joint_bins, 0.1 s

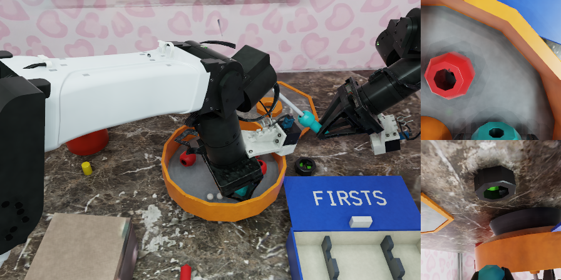R joints -3 122 98 -66 -42 100, 414 -218 98, 4 68 -74, -98 18 11, 16. L joints -46 125 105 -58 7 26, 315 -49 73, 6 -24 -97, -95 -30 1, 44. Camera -56 19 543, 71 -4 -70, -6 -100 0

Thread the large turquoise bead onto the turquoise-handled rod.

128 128 128 128 128 128 1 128 127 129 125 128 128 62
